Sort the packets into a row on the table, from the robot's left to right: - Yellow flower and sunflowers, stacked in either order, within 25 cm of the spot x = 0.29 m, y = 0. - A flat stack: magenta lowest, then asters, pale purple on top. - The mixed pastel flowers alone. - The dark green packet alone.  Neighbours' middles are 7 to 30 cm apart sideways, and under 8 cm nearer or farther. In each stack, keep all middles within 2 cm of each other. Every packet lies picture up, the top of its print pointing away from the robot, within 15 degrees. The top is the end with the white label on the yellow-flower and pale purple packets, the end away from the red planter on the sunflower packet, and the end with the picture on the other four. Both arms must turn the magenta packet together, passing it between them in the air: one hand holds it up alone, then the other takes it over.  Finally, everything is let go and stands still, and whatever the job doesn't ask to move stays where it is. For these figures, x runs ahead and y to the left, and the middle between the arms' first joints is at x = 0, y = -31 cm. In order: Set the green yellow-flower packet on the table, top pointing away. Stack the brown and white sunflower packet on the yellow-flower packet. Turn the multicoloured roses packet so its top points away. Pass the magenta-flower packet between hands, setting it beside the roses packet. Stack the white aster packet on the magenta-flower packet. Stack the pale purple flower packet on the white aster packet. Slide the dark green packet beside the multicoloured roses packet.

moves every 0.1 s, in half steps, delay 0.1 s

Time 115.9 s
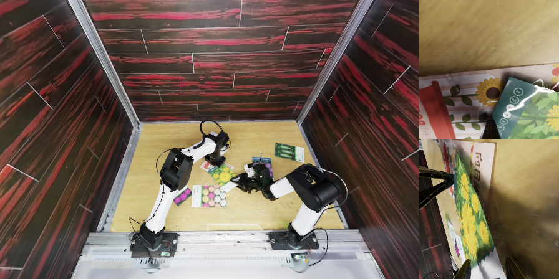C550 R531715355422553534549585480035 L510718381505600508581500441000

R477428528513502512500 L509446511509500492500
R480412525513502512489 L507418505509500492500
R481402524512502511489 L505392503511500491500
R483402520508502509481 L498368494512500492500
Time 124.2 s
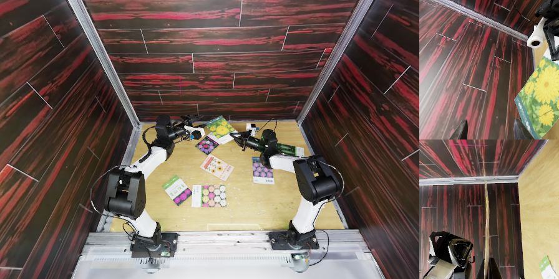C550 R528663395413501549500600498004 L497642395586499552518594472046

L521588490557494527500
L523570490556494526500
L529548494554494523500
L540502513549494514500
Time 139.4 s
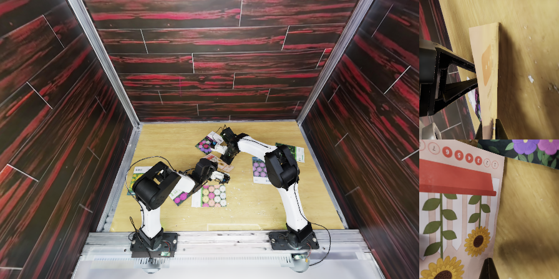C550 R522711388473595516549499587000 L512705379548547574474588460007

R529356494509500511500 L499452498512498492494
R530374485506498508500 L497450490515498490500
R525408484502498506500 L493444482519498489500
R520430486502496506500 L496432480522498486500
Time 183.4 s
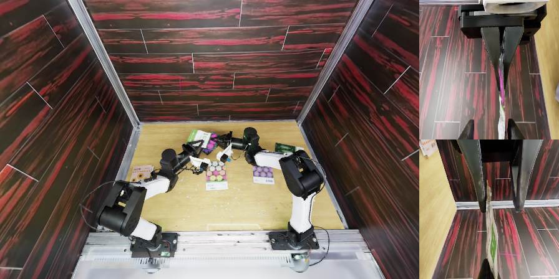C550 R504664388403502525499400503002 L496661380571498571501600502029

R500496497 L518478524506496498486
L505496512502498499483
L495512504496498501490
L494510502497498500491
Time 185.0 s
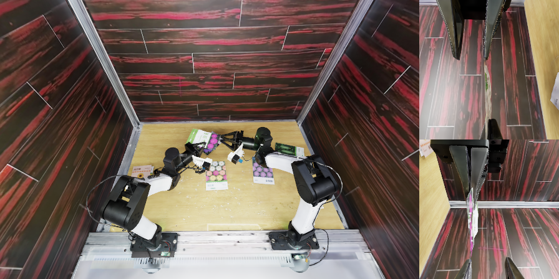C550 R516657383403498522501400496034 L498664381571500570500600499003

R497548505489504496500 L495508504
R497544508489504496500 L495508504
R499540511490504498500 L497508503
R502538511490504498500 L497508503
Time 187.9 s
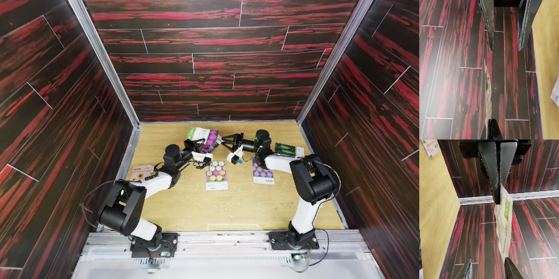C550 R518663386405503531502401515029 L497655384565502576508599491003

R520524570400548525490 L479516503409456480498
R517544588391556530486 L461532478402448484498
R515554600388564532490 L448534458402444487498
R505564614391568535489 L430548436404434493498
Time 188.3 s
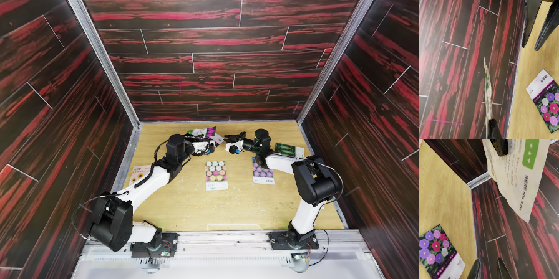C550 R521668396415513551521420556013 L494653384549528582524587456003

R499576619391572538494 L420560421405428497498
R492578633398578540492 L416606417407416508498
R492576644402584542500 L411638418406408520498
R490576645413586543500 L406638417422402532498
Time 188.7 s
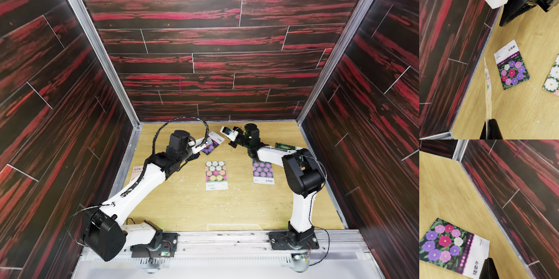C550 R519679416433531568555460573000 L484661374521562575545562436003

R494580637422586541500 L397620417436398542498
R501574602436574533500 L398576424462404551498
R504568573450562527500 L402540441483410557498
R507546536466542519500 L419528470501426560498
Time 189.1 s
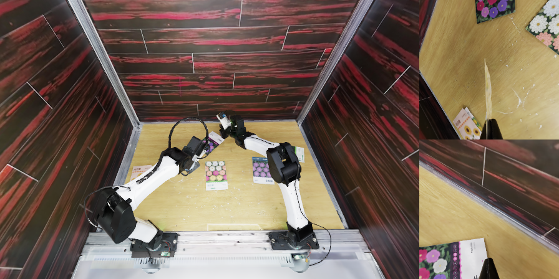C550 R517690435454546576583492555000 L473678364475581553561556444003

R506522519482526513500 L431530490511438562498
R504526502487514506500 L448534507518452561498
R503532495490508503500 L463532521524464559498
R499528496494504502500 L477530528530474556498
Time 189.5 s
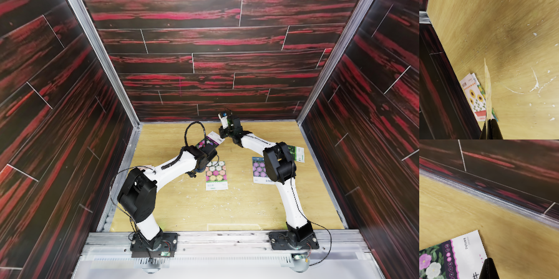C550 R519694436461552576589499546000 L466687364441568543556574462003

R496522498 L485528531531482555498
R494516500 L492530531531492552498
R491510502 L496530529532498549498
R491510502 L494538518525502539498
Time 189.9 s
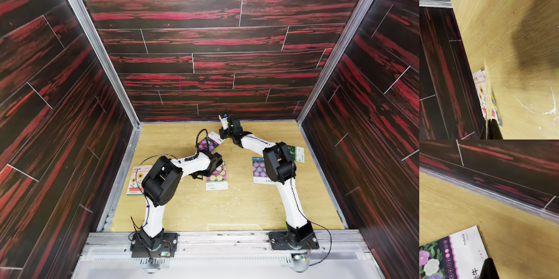C550 R520696435462553576589499545000 L464697368423547544540588477003

R491510502 L493548511520506533498
R491510502 L491554505511504522498
R491510502 L487560500503502516498
R491508502 L490556498498502510514
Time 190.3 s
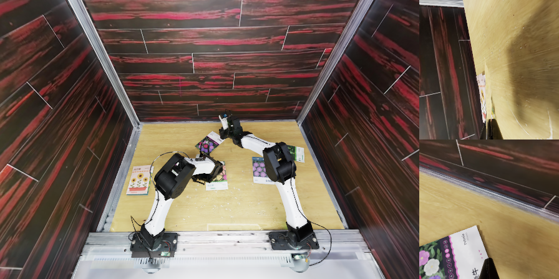C550 R520697435462554576589499545000 L463706370419536546532593483003

R494504502 L495550497495502507500
R495496504 L499524498496502498500
R497490505 L500504500495502491494
R497490505 L499498496490502488500
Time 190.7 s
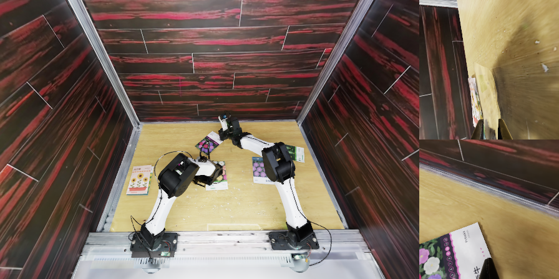C550 R519699435462554575589500545000 L463711370421538547535592485014

R497490505 L500492494487502482504
R497490505 L523482493487504482513
R497490505 L543478489487508485510
R497490505 L552494474483508496506
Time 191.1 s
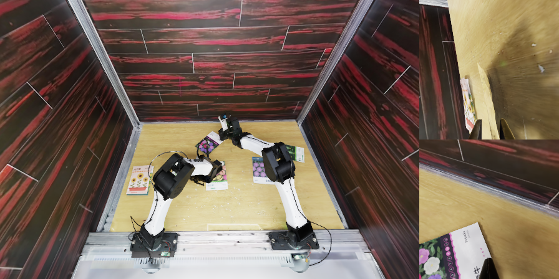C550 R519699435462554575589500545000 L465710370425548546546587483022

R497490505 L557506462480506504500
R498492504 L552494453481504508505
R497494503 L541486449483502511500
R498494501 L519456452491494502500
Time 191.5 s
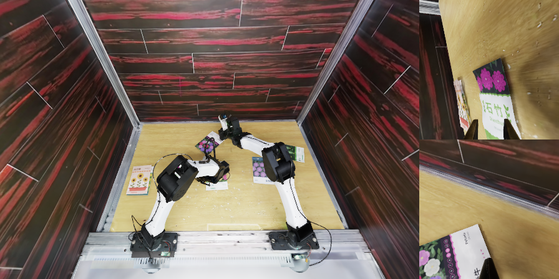C550 R519698435462554575589500545000 L474709368429552548548585479027

R498496501 L509428458501488489500
R498496501 L481438459511472467500
R498496501 L462448459521460448500
L457468455527448430500
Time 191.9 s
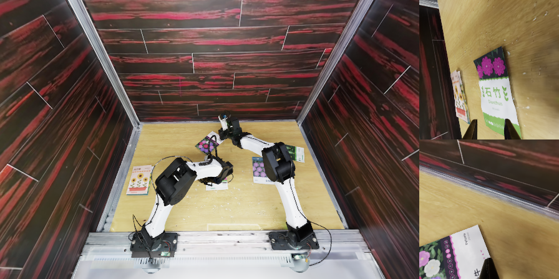C550 R519698435462553576589500545000 L476701362433560545562578489027

R498496501 L464490457529440417500
R498496501 L491506474533440406505
L512514490535440399505
R498496501 L531516521537442395500
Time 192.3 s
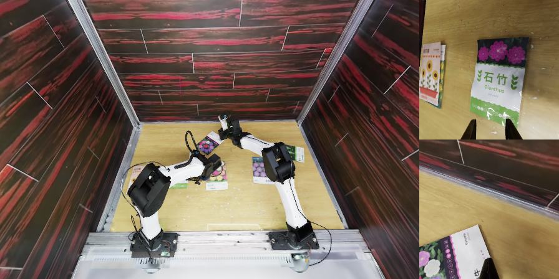C550 R519698435462553576589500545000 L470699358452578539588542524032

R498496501 L546518548537444392500
L555508574538450394500
L561498587541456394500
L565502600537464402500
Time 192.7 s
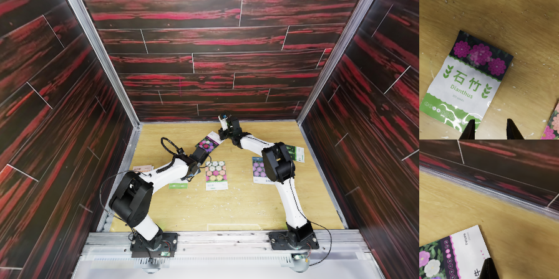C550 R519698435462553576589500545000 L473701366482587545584489554032

L564512606533472409500
L565512613532480417500
L563514614530486424500
R497492505504500502500 L558508611531490429500
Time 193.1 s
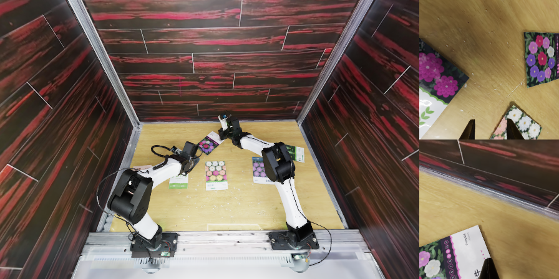C550 R519698435462553576589500545000 L478703382509581559560449561032

R495486510507500505500 L552494610535492430500
R495502510507500505500 L542486601536496435500
R497520508 L534482595535498439500
R495544507500498500500 L531484579532502449500
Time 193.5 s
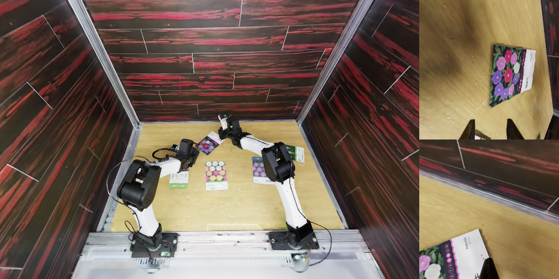C550 R518697436461550577589501545000 L482704397527565571536425556032

R497562505 L530486569530506458500
R493544511500498500500 L533486554525508471500
R488512520507498502500 L532486546521510482500
R492502512504498502500 L525496526513508491500
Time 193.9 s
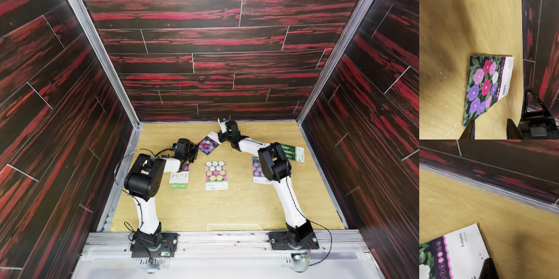C550 R518707437461552576589501545000 L484706405536554576523416548032

R495504504500498500500 L516506513509508495500
R502518490495498497500 L509520498500506500500
R505530485490498495500 L504534489493506501500
R505530485490498495500 L502536487491504502500
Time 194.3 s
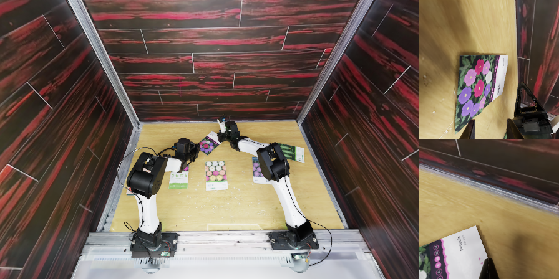C550 R517706438461551577589501545000 L485705406538551577523414546032

R505530485490498495500 L502534487493504504500
R505530485490498495500 L502532487493504504500
R505530485490498495500 L502530490494504502500
R504526486490498495500 L502528490494504502500
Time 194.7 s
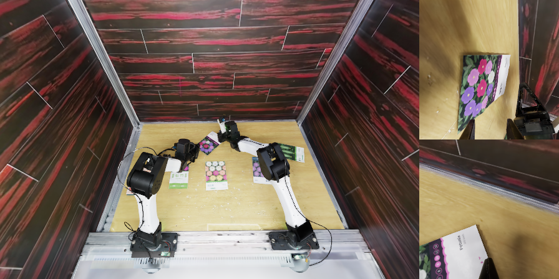C550 R518708438461552576589501545000 L485706406538552577523414546032

R505520490493498495500 L503528492494504502500
R502510496 L503528492494504502500
R500506497 L503526492494504502500
R500504497 L503526492494504502500
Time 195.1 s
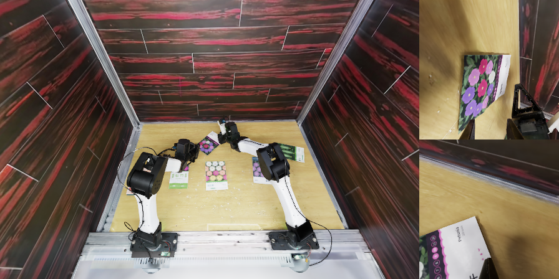C550 R518710437462555575589501545000 L485706406538552577523414546032

L503526492494504502500
L503526492494504502500
L503526492494504502500
L503524492494504502500
L502516493
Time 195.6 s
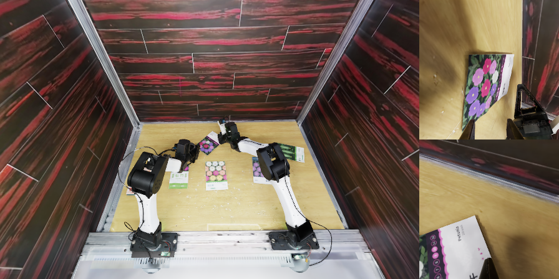C550 R518710436462555575589501545000 L485708405538553575523416548032

L502508496
hold
hold
R497498505504500502500 L507500502506500500500
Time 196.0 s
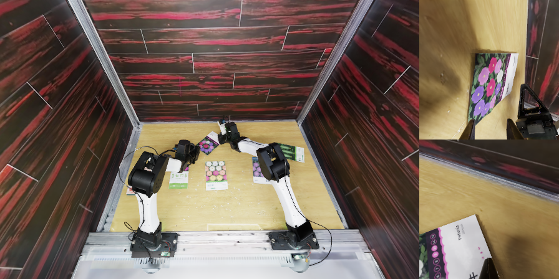C550 R518710436462555574589500545000 L485709405539554575523416549032

R494496508508500503500 L512496505510498502500
R492508509508500503500 L514508504510498502500
R494520508508500503500 L513516502510498502500
R495530504507500502500 L503536495500498506500
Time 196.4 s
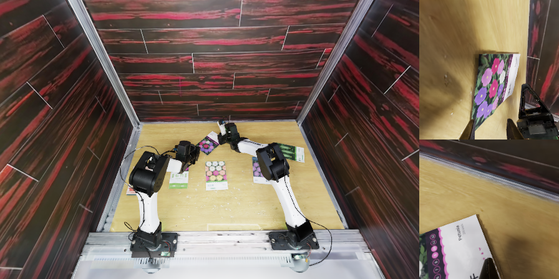C550 R518712436462554575589500546000 L486712405538554575524416548032

R498534501504500502500 L492550488491498508500
R503538495499500498500 L495528504495498507500
R507540489493500495500 L504508517
R508542488490502495500 L511510519
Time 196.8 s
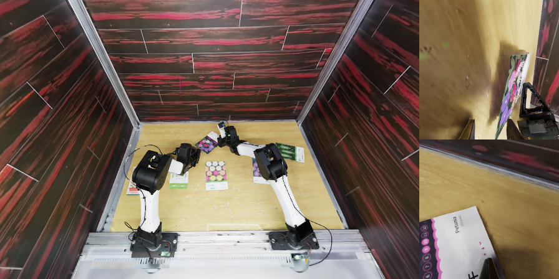C550 R518717436461554575589500546000 L486716404538556574525417550032

R510546487489502493500 L516512518495500504500
R510544487489502493500 L517510517495500504500
R508544485489500493500 L520510520495500504500
R508544485489500493500 L525506529498500504500
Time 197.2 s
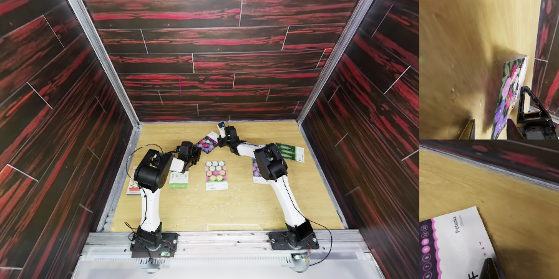C550 R518717436461554575589500546000 L487716408537556574525417550032

R508544485489500493500 L529504533
R508544485489500493500 L530498538501500502500
R508544485489500493500 L529490541503500500500
R508544485489500493500 L525482542506500500500
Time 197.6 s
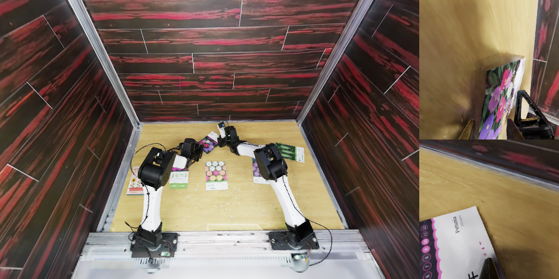C550 R518717436461554575589500546000 L491716413538555574525417549032

R508544485489502493500 L522474541509500498500
R503498497496502498500 L519440541515500495500
R498450507504502502500 L517404541523500493500
R495422510507500505500 L516392537523500493495
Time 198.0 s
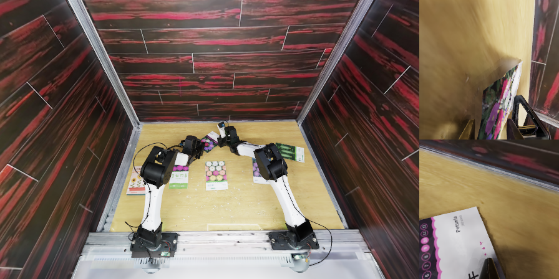C550 R518716436462553575589499546000 L492714417538555575525416549032

R493394511510500505500 L514384532522500492495
R500380497507500505500 L519372528522500492487
R507368486507500505500 L521362527520500493489
R512348477510496505500 L521364524518500493484
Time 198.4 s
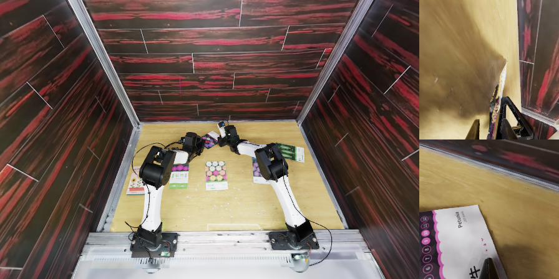C550 R518713434463557573589499546000 L493706420539551577524414545018

R515336471512492505500 L518372521516500494489
R520344465513484497514 L512390514513498494494
R527360461511476491507 L508406509513498494500
R524384442510458481510 L502422496515498493496
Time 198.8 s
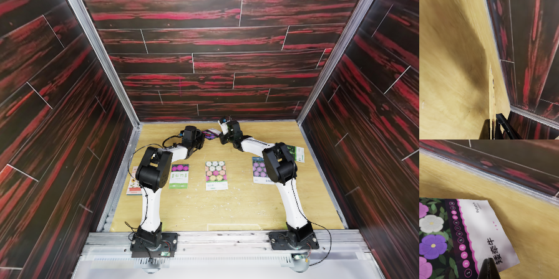C550 R519700429459557571586498551005 L494697422539548578523412542004

R524404427506446474500 L498430486519498492500
R522416412508436472511 L504416473529510494500
R518418401508428472509 L512400468537520497497
R514418390512424477512 L538374470553544507497
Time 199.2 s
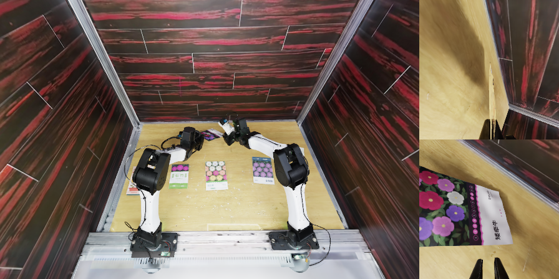C550 R523692416450565556566487574017 L493695418541546579523411540004

R516414386513422481509 L556356470565562515497
R516414381514424488512 L569344464576580527497
R517414378515424493509 L576344453584592536497
R517414372516426500512 L575360433587600544497
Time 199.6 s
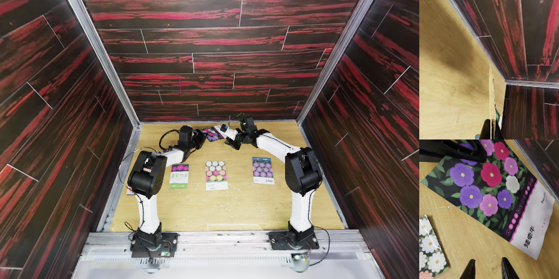C550 R525686399439570537534481592031 L501682413563533571540409507004

R519414368515426503509 L569370417589604545497
R520412367516428510512 L555390398586602545497
R520412367517430514508 L542406386583602542497
R522410366517434520505 L526426386578596539497
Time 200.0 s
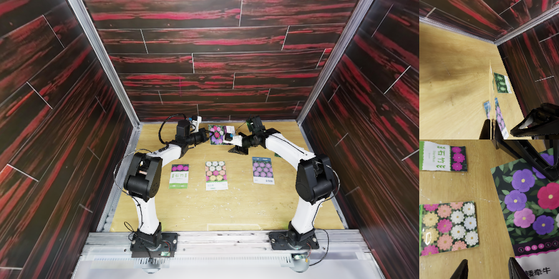C550 R528678381429568517501476597044 L509671401585529544549426455004

R521410364517438523500 L514442390572590538497
R521408364518442527500 L501476397560584536497
R522408366520444530500 L491506400548578535497
R521408374522450531500 L481500395543576529497
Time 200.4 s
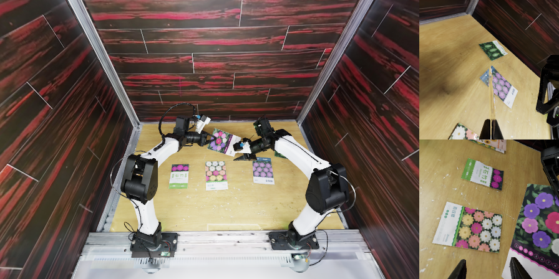C550 R531669363421561500476469592044 L510668389591538517535453419004

R521410380523454533500 L475496390539574524497
R519420399522462531500 L475486400533564517497
R515428416519470528500 L478480406526556509497
R507444441514478522500 L486482431515538503497
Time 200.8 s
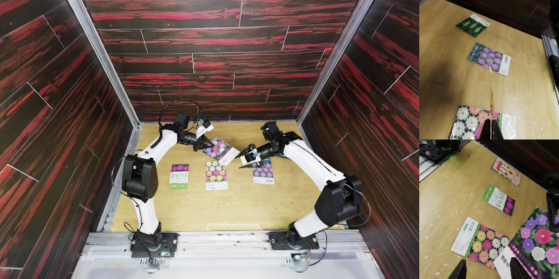C550 R533661350415552489462455581044 L507667377588548498513473404004

R502456456511484517500 L491484452507526499497
R500480476502492509500 L494496466499516498497
R500498487494498502500 L497504471493510498497
R501498489493500501500 L499502480493506495497
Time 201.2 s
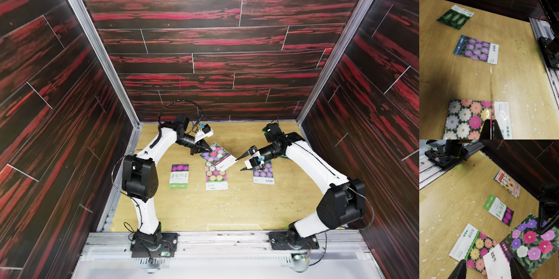C550 R533660347414550487460451577044 L505668372586551491504476403004

R503494492493502501500 L500498484493504495497
R502488490494502502500 L501496486493502495497
R502486490 L501494489493502495497
R502486490 L501492489493502495497
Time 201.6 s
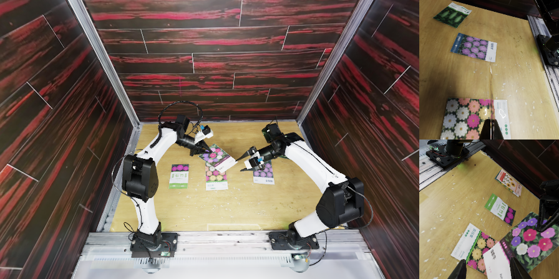C550 R533661347414550486459452578044 L505669371585551490503476403004

R502486490 L502492490495502494497
R502486490 L502492490495502494497
R502486490 L502492490495502494497
R503486492 L502492490495502494497
R502486493 L502492490495502494497
R502486493 L502492490495502494497
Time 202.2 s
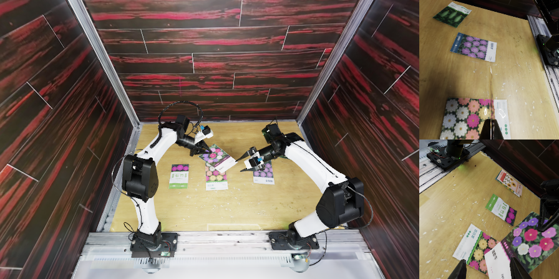C550 R533661347414550485460454579044 L505669371585551490503476403004

R500486494 L502492490495502494497
R500486494 L502492490495502494497
R500486494 L502492490496502495497
R500488494 L501494492
